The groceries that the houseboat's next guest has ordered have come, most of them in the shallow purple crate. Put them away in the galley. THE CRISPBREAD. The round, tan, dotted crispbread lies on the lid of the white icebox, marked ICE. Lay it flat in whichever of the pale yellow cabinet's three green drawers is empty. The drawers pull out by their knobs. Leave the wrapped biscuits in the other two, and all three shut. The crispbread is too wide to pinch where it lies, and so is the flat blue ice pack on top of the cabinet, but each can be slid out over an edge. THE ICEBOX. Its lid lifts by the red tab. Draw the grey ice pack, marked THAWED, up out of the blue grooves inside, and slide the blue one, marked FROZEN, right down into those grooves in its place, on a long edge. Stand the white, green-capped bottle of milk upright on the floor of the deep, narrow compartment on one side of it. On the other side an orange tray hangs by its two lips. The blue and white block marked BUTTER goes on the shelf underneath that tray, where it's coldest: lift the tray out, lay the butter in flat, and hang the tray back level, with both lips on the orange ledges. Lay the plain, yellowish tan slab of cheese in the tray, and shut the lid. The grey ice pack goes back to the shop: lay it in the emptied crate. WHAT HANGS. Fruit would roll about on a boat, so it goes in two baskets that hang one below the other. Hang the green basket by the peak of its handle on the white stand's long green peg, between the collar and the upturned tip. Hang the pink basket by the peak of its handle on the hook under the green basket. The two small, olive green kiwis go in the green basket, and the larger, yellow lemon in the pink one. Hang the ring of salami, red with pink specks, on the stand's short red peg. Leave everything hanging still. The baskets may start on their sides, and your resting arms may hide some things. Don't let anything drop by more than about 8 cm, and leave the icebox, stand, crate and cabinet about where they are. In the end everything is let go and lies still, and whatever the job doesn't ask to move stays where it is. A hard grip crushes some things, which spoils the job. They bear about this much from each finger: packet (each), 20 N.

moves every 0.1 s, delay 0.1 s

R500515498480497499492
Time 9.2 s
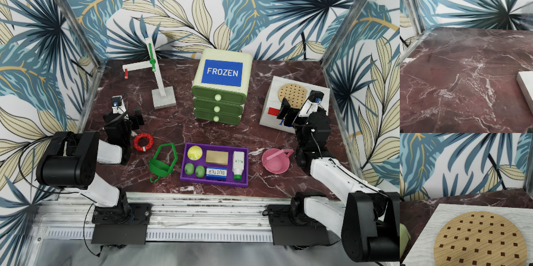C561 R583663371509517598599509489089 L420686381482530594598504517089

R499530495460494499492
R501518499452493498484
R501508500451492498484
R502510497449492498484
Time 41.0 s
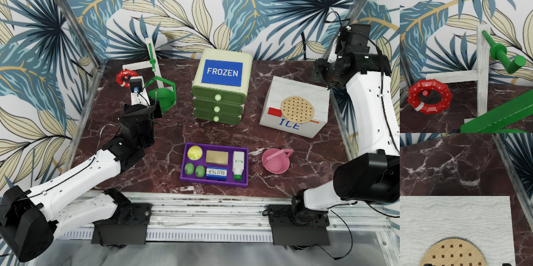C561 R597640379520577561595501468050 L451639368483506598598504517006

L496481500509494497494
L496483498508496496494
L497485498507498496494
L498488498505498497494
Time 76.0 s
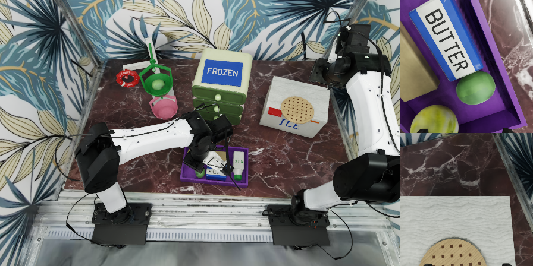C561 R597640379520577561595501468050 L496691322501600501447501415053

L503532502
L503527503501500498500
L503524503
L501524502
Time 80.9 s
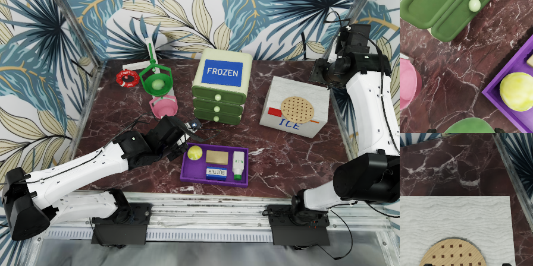C561 R597640379520577561595501468050 L478669342524572565562540433041

L484464528519465475500
L483464527520465475500
L482464525520465475500
L481464524520465475500
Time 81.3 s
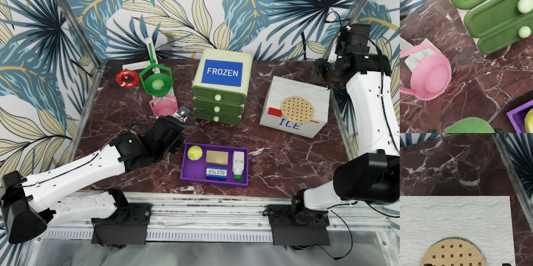C561 R597640379520577561595501468050 L473662348513559580585535460041

L481464522520466475500
L482465522520466475500
L483465521521467475500
L484463521520468476500
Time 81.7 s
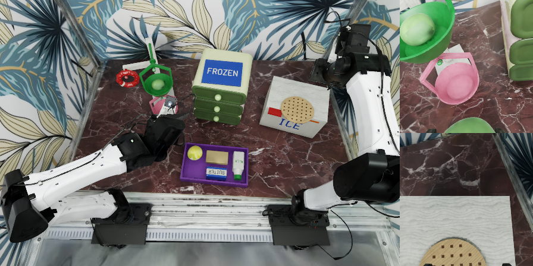C561 R597640379520577561595501468050 L468658353497548588597523491041

L485461520520470477500
L489464517517476481500
L491471514514482485500
L493478509511487489500
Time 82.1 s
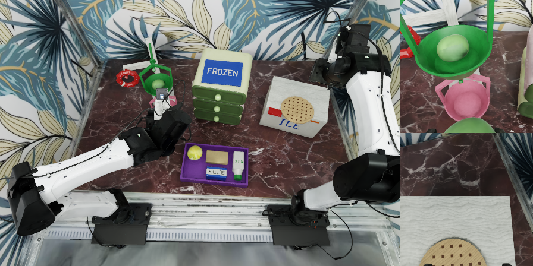C561 R597640379520577561595501468050 L467652357486540591599510511041

L494482507509491492500
L496484505508493494500
L496485505507494494500
L497485505507495495500
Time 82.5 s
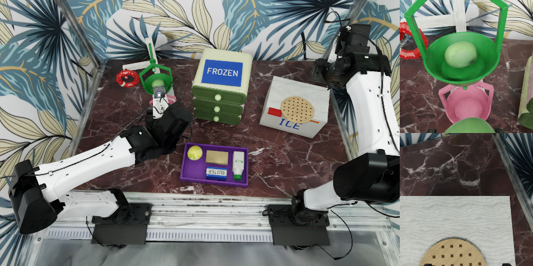C561 R597640379520577561595501468050 L466651358483538591598506516041

L497485505507495495500
L498487504506496495500
L499490503505497496500
L500494501503498498500
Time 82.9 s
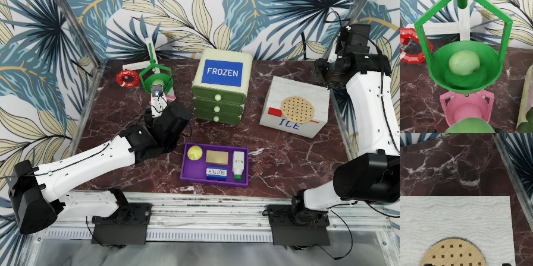C561 R597640379520577561595501468050 L465648359481534592598501520041

L500497500
hold
hold
L501502500
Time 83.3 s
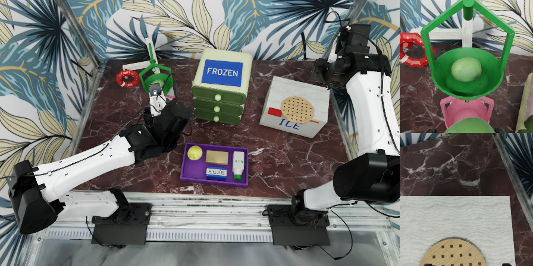C561 R597640379520577561595501468050 L465647360479533592598500522041

L501502500
L501502500
L501502499
L501502500
L501502500
L501502500
L501502499
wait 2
L501499513500503500500
L502497527500505499500
L498498537500504500500
L498499540500504500500
L499497538501504500500
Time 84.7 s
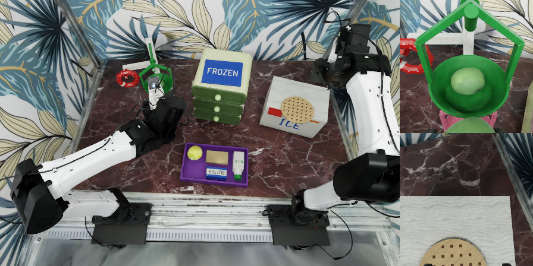C561 R597640379520577561595501468050 L462648369478534591597501522041

L499493535502503499500
L500493529503503498500
L501496524503503498500
L501501517502502498500
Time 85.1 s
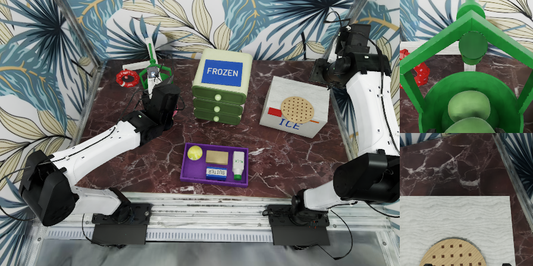C561 R597640379520577561595501468050 L460649378478534591597501523041

L500505514501501499500
L501503509
L501501506
L502499503
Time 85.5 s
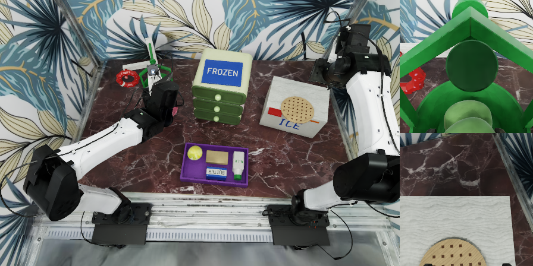C561 R597640379520577561595501468050 L460651380478534591597501523041

L502499502
L501499502
L501499502
hold
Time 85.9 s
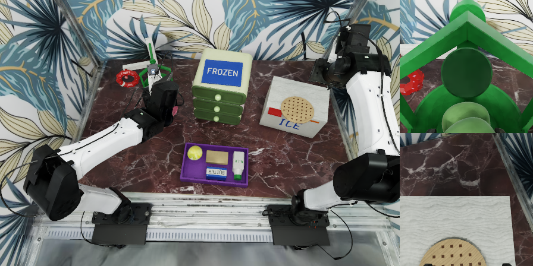C561 R597640379520577561595501468050 L460650381479534592597501522041

hold
hold
hold
hold
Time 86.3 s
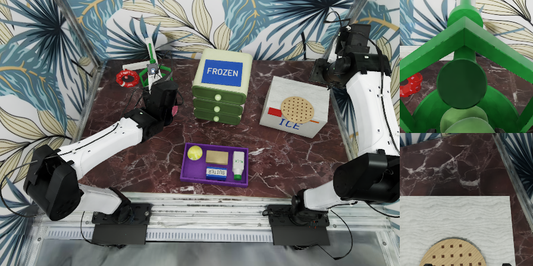C561 R597640379520577561595501468050 L460650381479533592598500522041

L500501500499500500514
L500501500499500500510
L500501500499500500505
hold
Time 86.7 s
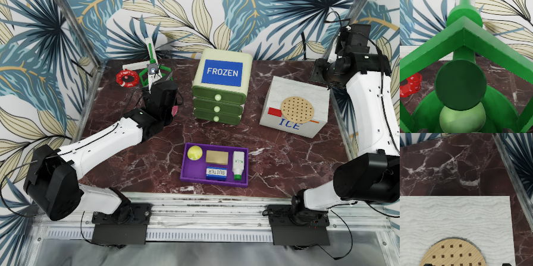C561 R597640379520577561595501468050 L460650381480534592598500522051

hold
hold
hold
L499498490499499501500
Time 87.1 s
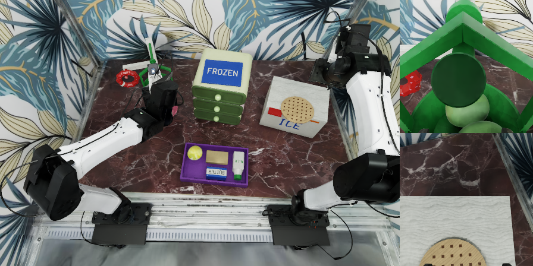C561 R597640379520577561595501468050 L460651381480534592598501521051

L498496481498498502500
L504488469498501503500
L509479460499503504500
L514480463499511506500
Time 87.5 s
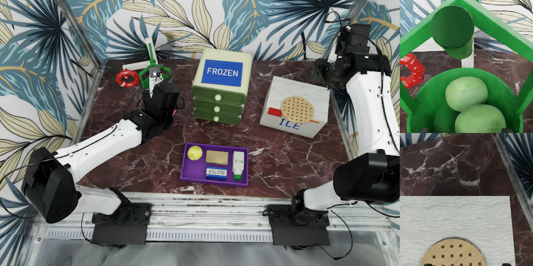C561 R597640379520577561595501468050 L462650374481537591598505518051

L514487470497517510500
L513501477495522514500
L516513480492527518500
L520525479489532523500
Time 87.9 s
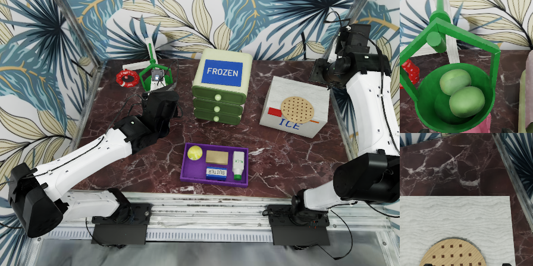C561 R597640379520577561595501468050 L466646367494538592599513501051

L522528478488536525500
L521528477488538525500
L520528476488539525500
L518528476488539525500
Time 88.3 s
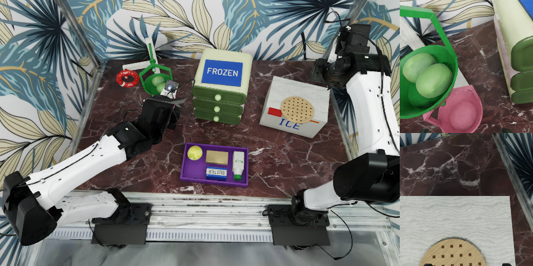C561 R597640379520577561595501468050 L471652362515549586588532466051

L517529476488539525500
L516529475488539525500
L516527475489539524500
L517524476489539523500
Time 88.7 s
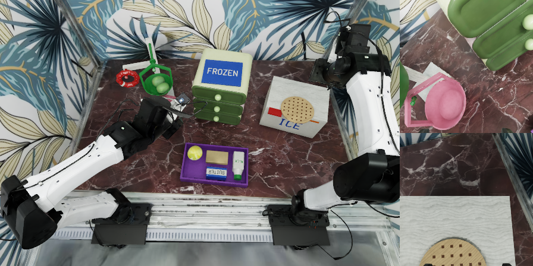C561 R597640379520577561595501468050 L475661356528565571561545435051

L517521477490539522500
L516520477490538522500
L515520477489538522500
L514520477489538522500
